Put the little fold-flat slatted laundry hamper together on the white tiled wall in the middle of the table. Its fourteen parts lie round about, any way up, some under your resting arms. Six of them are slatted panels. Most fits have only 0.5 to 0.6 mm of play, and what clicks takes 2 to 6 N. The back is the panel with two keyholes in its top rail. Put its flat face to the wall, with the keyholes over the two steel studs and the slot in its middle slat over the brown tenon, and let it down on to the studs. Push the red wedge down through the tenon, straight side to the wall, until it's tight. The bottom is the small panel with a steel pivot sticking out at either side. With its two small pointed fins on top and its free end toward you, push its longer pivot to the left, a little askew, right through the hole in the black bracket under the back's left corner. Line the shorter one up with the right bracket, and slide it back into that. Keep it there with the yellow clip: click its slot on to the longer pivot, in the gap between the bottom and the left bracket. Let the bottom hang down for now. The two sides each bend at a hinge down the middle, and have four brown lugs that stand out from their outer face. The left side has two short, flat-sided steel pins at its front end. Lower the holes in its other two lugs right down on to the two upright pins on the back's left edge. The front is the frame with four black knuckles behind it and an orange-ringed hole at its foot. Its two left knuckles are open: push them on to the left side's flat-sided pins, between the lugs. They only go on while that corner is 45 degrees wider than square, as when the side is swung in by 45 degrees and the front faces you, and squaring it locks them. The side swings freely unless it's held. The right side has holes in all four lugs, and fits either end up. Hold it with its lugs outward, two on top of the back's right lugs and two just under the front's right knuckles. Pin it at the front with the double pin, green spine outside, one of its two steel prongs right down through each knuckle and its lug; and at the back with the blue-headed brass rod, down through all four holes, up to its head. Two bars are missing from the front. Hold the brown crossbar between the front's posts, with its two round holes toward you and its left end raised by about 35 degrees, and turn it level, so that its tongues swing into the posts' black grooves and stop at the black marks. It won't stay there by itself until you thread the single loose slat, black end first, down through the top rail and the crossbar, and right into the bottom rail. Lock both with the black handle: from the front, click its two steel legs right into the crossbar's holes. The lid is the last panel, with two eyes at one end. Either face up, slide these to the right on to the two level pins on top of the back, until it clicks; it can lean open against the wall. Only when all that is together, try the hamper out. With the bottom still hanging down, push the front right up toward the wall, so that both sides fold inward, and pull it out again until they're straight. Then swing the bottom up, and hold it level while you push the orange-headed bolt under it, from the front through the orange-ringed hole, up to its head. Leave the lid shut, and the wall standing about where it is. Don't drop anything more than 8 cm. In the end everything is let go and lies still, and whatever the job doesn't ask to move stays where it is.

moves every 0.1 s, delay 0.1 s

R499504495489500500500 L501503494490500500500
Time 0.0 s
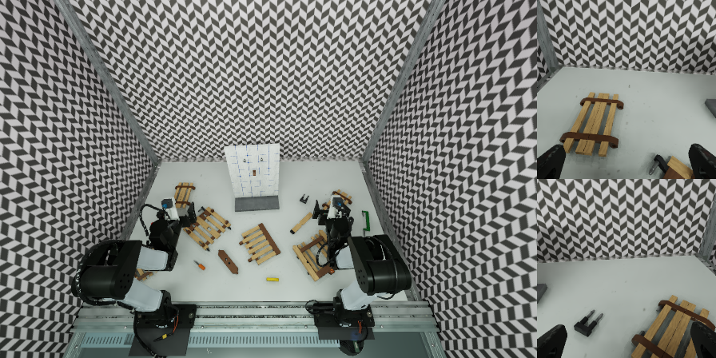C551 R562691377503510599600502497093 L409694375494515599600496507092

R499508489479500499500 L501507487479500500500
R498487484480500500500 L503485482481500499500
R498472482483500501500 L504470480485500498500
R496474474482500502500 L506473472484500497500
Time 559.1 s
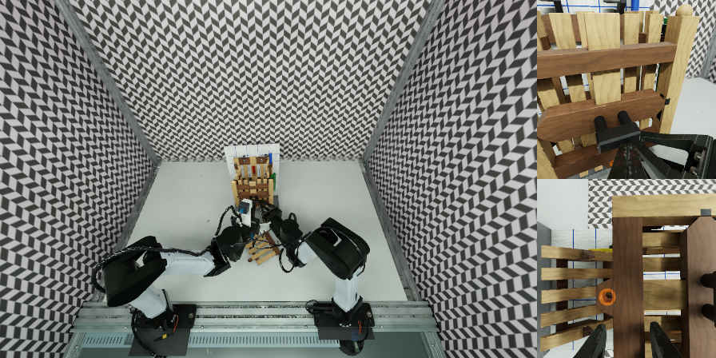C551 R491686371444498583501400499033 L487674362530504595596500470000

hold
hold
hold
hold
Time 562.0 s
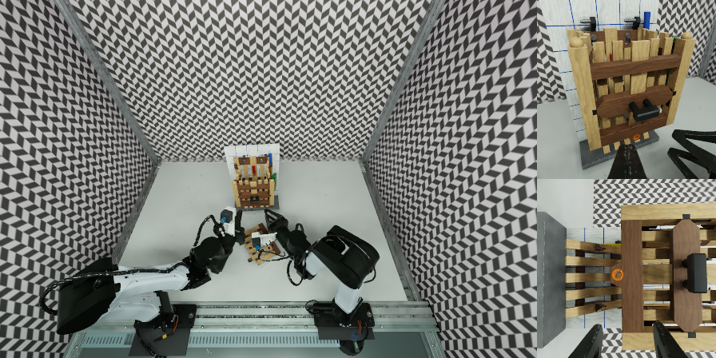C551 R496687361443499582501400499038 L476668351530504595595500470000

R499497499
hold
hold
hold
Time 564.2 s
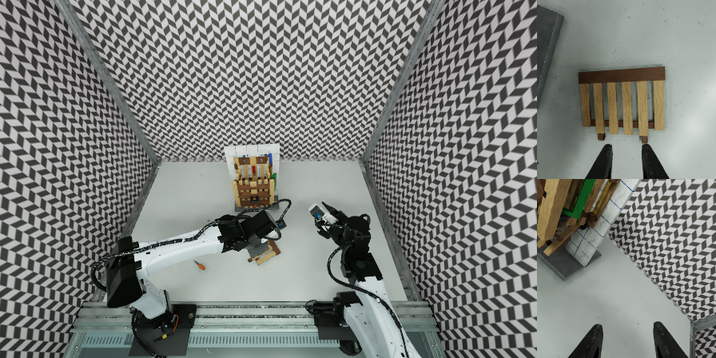C551 R545667353463529589574451546038 L493692334516595528548517414021

R502495460459511538500 L486542508468493519500
R502491467466513534500 L491544514479496514500
R501493479476510525500 L491535506487499509500
R500491488485507517500 L495524501492501505500
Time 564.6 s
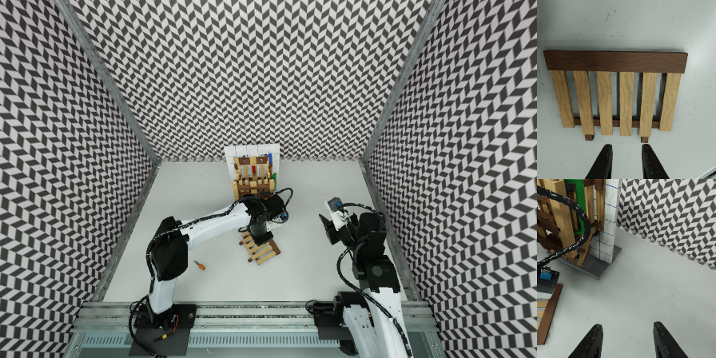C551 R547659344463539584589488544038 L491707341499600504553504415021

R499496493490503510500 L497511498495502503500
R499499496493502506500 L497505497496502502500
R499502497494501505500 L496503497496501502500
R499502498495500504500 L497502497497501501500
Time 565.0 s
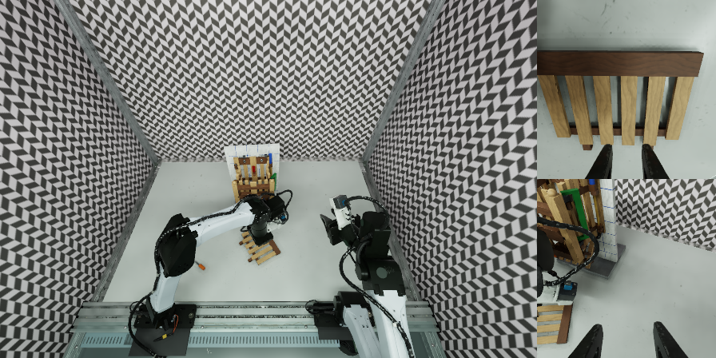C551 R547658343464541584591496542038 L491709340498600502552503415021

R500501499495500503500 L497502497497500501500
R499501499496499503500 L497502498497500501500
R498500499497499502500 L497502498497500502500
R498500498 L497502499
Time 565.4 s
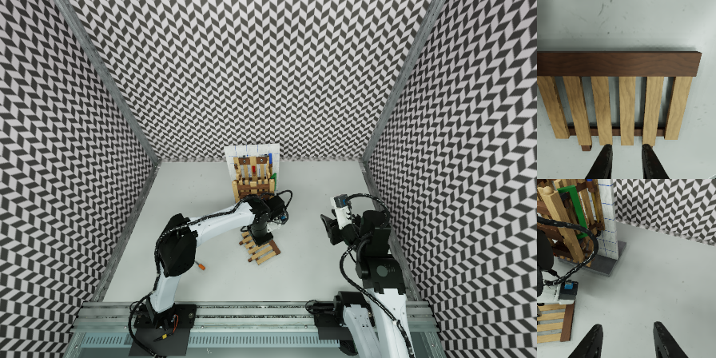C551 R548658343463543582591499541038 L491710340498600501552502414021

R498499498 L498500499
R499499499 L499499498
L500498499
hold
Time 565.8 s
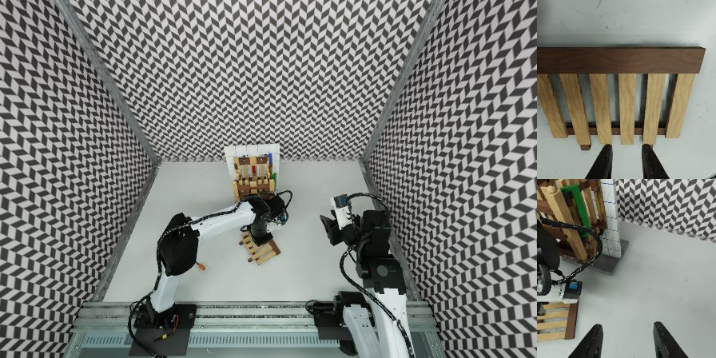C551 R547658342462544582591500542038 L490710340496600499552501414021

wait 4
L500506500
L500512500
L500517500
L499518499
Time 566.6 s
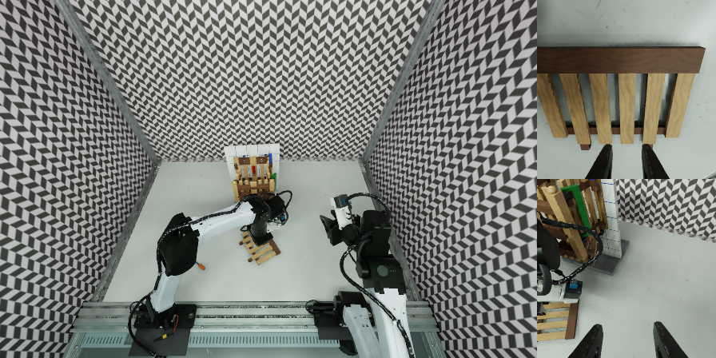C551 R547658342462544582591500542038 L490711340497600500552501414021

L499518499
L499517499
L499517499
L498517499
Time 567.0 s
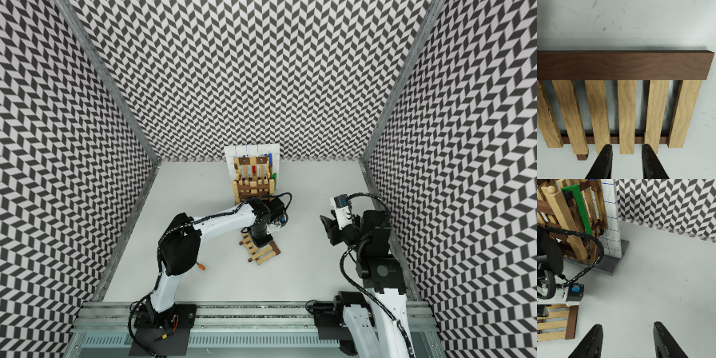C551 R547658342462544582591500542038 L490714340497600500552501414021

L498517499
L498515498
L498512498
L498510499
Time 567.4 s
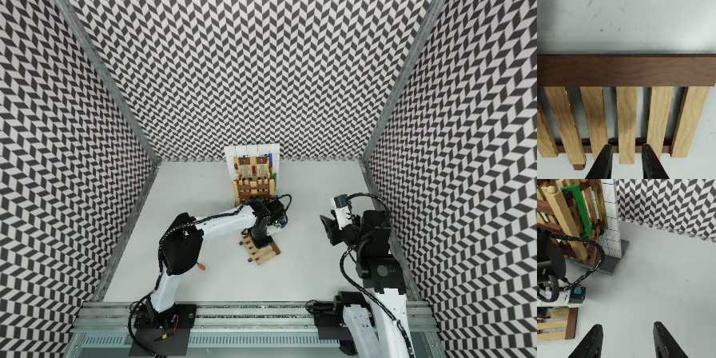C551 R547658342462544582591500542038 L490716340497600500552501414021

L498509498
L497509498
L497507498
L499504499
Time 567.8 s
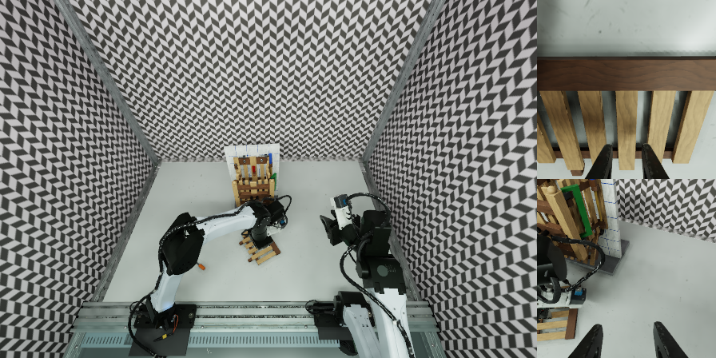C551 R547658342462544582591500542038 L490718340496600499552501414021

hold
hold
hold
hold
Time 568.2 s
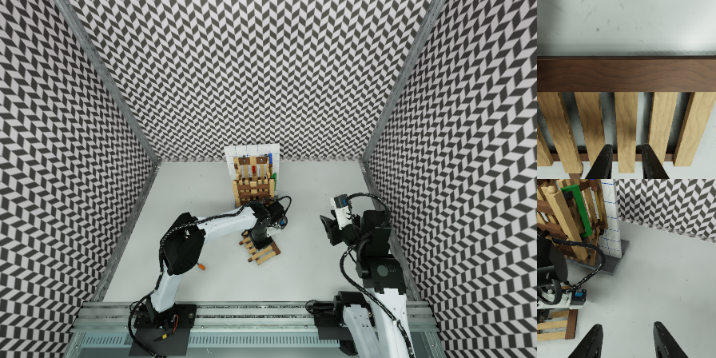C551 R547658342462544582591500542038 L490718340496600499552501414021

hold
L499503500
L499506500
L499507500499500500500
L500508501
L500508501
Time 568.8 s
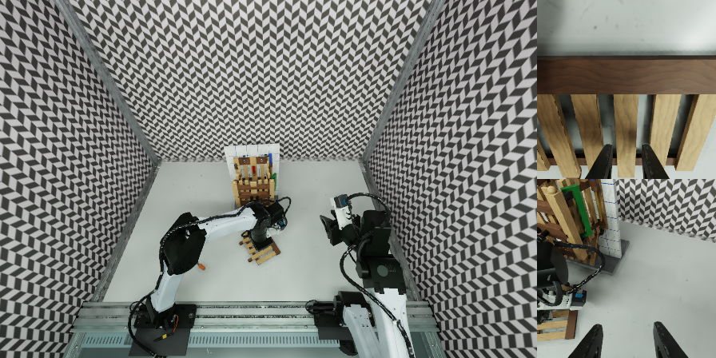C551 R547658342462544582591500542038 L490720339496600499552501414021

L500508501
L501505501
L501502502
hold
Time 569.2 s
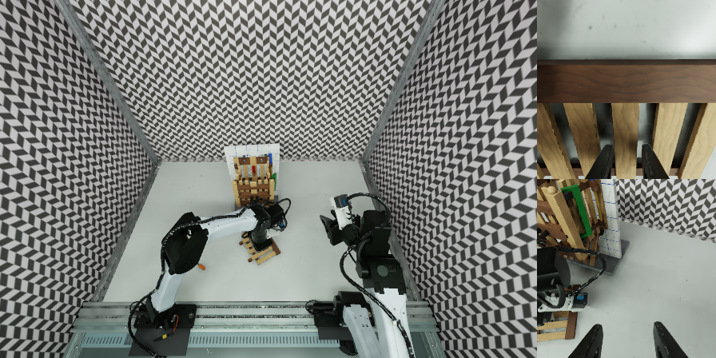C551 R547658342462543582591500542038 L490722339496600499552501414021

hold
hold
hold
L500500501499500499479
L500500501499500499479
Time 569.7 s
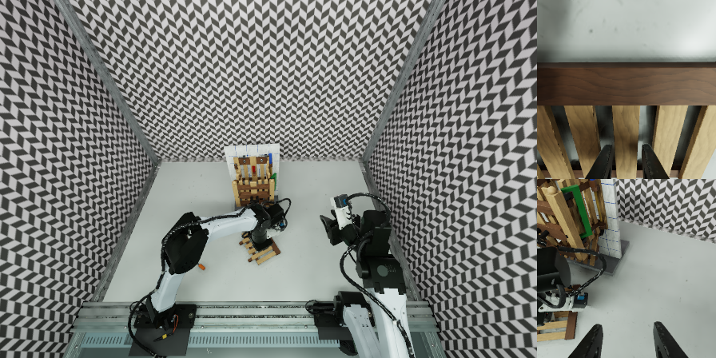C551 R547658342462543582591500542038 L490722340496600499552501414016

L500500500500500499485
L500500500500500499485
L500500500500500500485
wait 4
R495498504501497500500 L496487496498500502490
R491495508502494499500 L493475492497501503490
R484488516507488498500 L497458492500501500490
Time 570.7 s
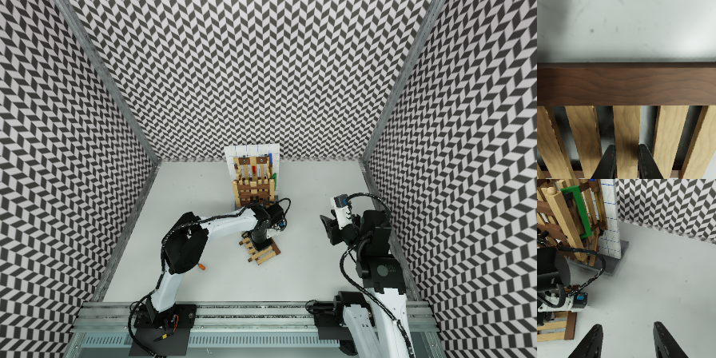C551 R547658343462543582591499542038 L489722339495600497551500414016

R479481521511483497500 L502443494504502495490
R474476526515478496500 L498423487511503490490
R472474530517477496500 L492406479516503485490
R472475533519477495500 L482402475522502482490
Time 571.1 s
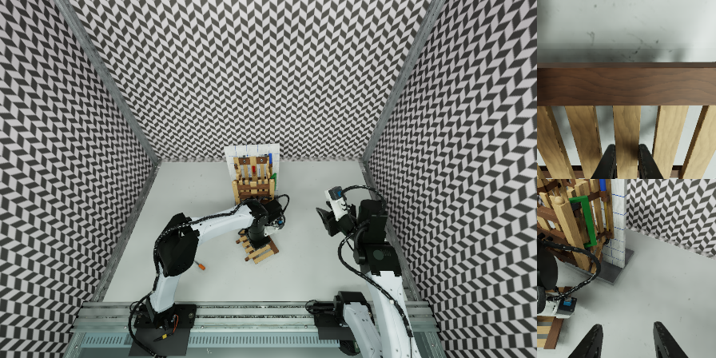C551 R543655352452539579583492554038 L487707336501600501550500414016

R472476534520477495500 L474409475526501482490
R475476535521478495500 L468422486532496481490
R477476535523479495500 L467429496536492479490
R478476534525479495500 L465429508541486474490
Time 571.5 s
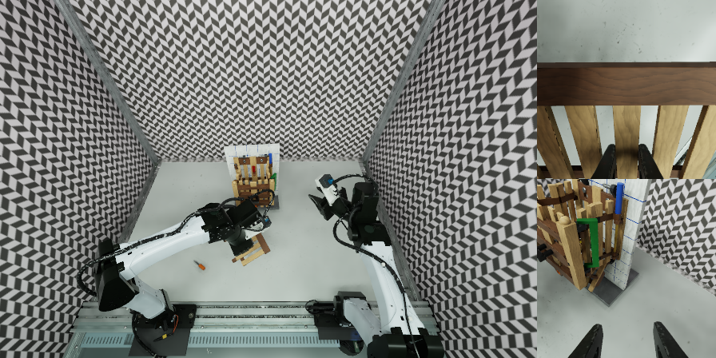C551 R537653365440532574572480567038 L476682326520595525549512414016

R479479533525479495500 L465423516545482469490
R478482531526479494500 L461414525548475463490
R477483530528478494500 L457406531550469458490
R477485527529479494500 L454399537549463456490
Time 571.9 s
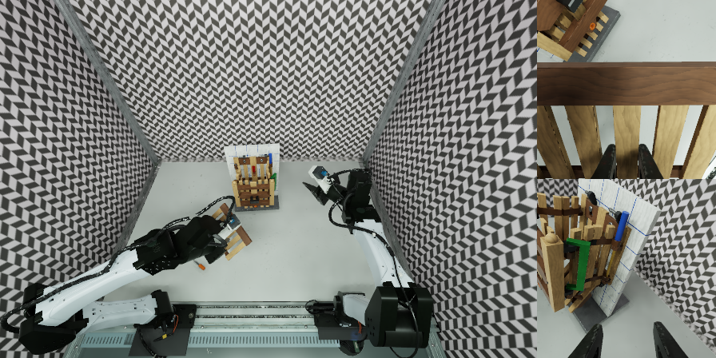C551 R532651377429520568558462572038 L462664328536568564568528432016

R478487524530479494500 L451394538547459454490
R478490519530479494500 L455389538542458455490
R477491516530479494500 L456389536537458455490
R476495511530479494500 L469392540532461459490
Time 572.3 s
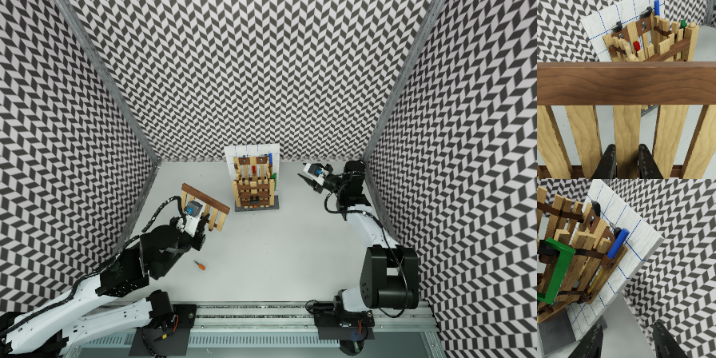C551 R528651387419508558543440568038 L451640339525524594593520470016

R476498508529479494500 L479395543528464462490
R476501503527480495500 L504408551524471469490
R477504500526480495500 L522423555520478476490
R478506496523482495500 L535447557516486483490
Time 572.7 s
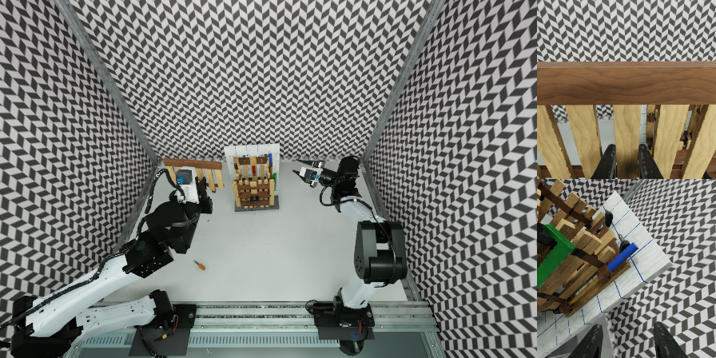C551 R523653391410499544528422555038 L456621358499503600600503501016

R479507495520483496500 L541465557512491488490
R481509494516485497500 L539478552511495490490
R482511495512487497500 L539486550510497491490
R485512496508489498500 L530496543508498493490
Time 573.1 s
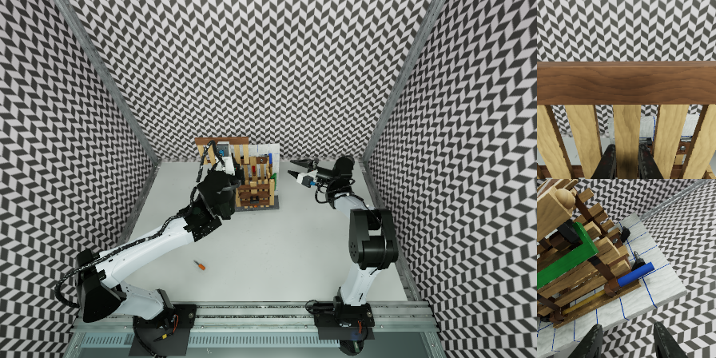C551 R518655390405495531518411542038 L472624379492500600600504508016

R486512496505491498500 L525502538506499495490
R488510496503492498500 L514497526506500494490
R489510496502493498500 L509490519507500492490
R491509497500495499500 L503478508508500491490
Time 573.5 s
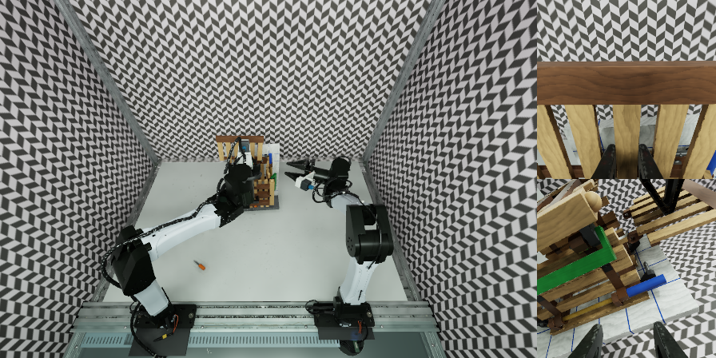C551 R515655389403494524514408536038 L480636392491503600599509509016

R493509499498496499500 L501470502509500490490
R494510500496497500500 L499467498509500490490
R495510500495497500500 L499468497508500491490
R495510500495498500500 L499470497508500492490
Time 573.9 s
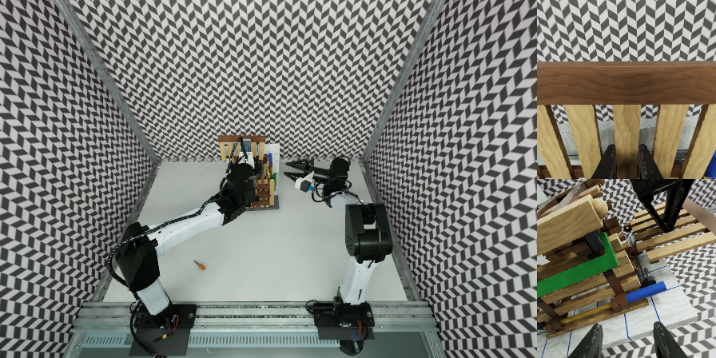C551 R515655389403494522513406532038 L480636393491502600599507509016

R495510500494498500500 L498471497507500492490
R495509500494498500500 L498475497506500493490
R497507501495499500500 L498483497504500495490
R499505501496499500500 L499491497502500497490
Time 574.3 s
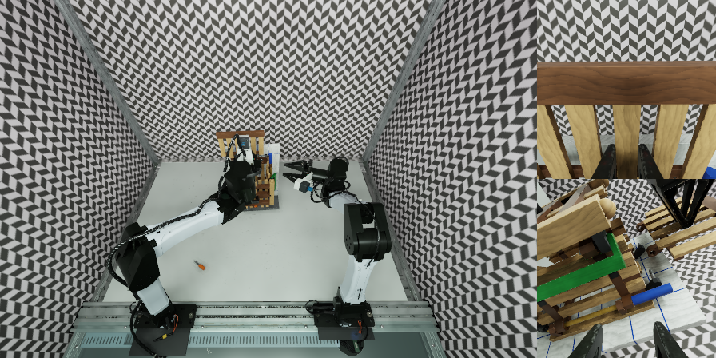C551 R514657389402494521513407535038 L480630393491497600600501509016

L499495497
L499496497
L499497497
L499497498
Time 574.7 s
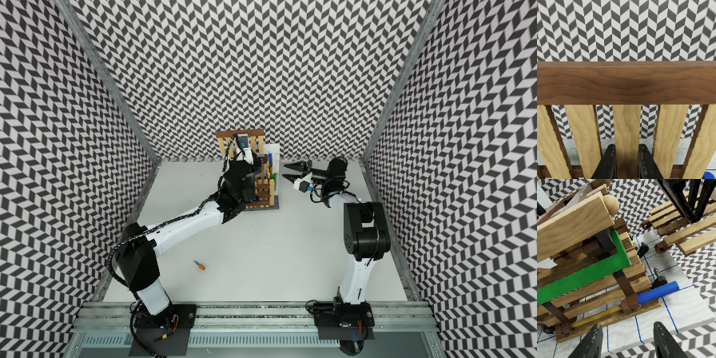C551 R513658389402495520513408538038 L480630393491497600600500509016

L498497498
L498497498
L498497498
L498498499
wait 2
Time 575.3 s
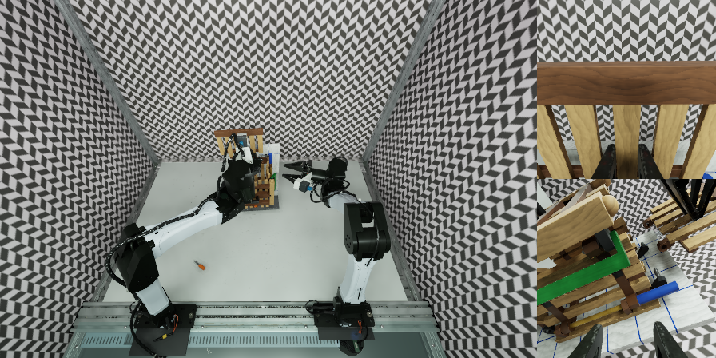C551 R513658389402495520513408538038 L480628392491496600600499509016

L501502500
L501502500
hold
hold
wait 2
